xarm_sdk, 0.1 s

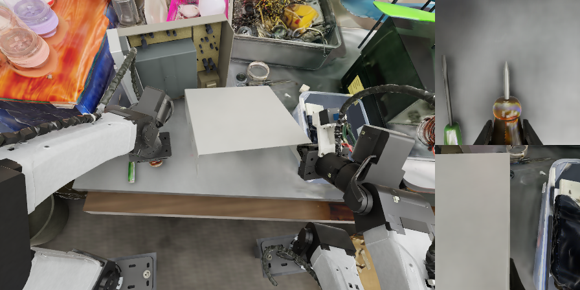R 224 -245 127, 72 12 -68, 7 -99 -10, 1. L 295 125 26, 25 5 -97, 6 -100 -4, 34. Camera 32 13 585, 43 -11 -89, -12 -99 6
right.set_servo_cartesian([224.4, -244.8, 126.8, -171.6, -46.6, -2.1])
right.set_gripper_position(8)
left.set_servo_cartesian([294.7, 124.8, 26.5, -177.9, -14.6, 3.1])
left.set_gripper_position(311)

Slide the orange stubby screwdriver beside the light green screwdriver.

right.set_servo_cartesian([224.3, -245.1, 126.7, -171.6, -46.7, -2.1])
right.set_gripper_position(0)
left.set_servo_cartesian([298.3, 112.4, 28.3, -179.4, -14.4, -3.7])
left.set_gripper_position(193)
